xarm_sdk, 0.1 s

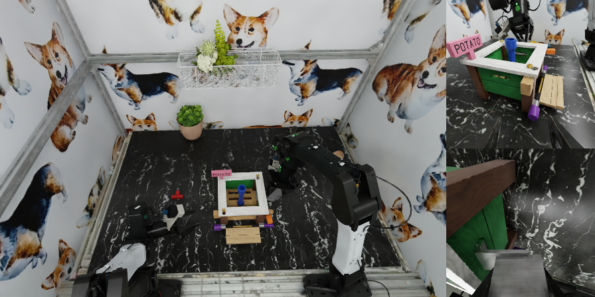R 293 -135 111, -27 30 -92, 0 -95 -31, 46. L 201 163 124, 33 -93 -17, -94 -34 -1, 51. Camera -130 61 891, 64 -1 -76, -3 -100 -1
right.set_servo_cartesian([292.7, -134.9, 110.9, -161.5, 15.0, 4.8])
right.set_gripper_position(414)
left.set_servo_cartesian([201.3, 163.3, 124.3, -177.2, -80.3, -73.1])
left.set_gripper_position(464)

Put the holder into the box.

right.set_servo_cartesian([293.6, -135.3, 110.6, -159.0, 14.2, 5.6])
right.set_gripper_position(0)
left.set_servo_cartesian([201.2, 163.3, 124.0, -177.1, -80.3, -73.3])
left.set_gripper_position(463)
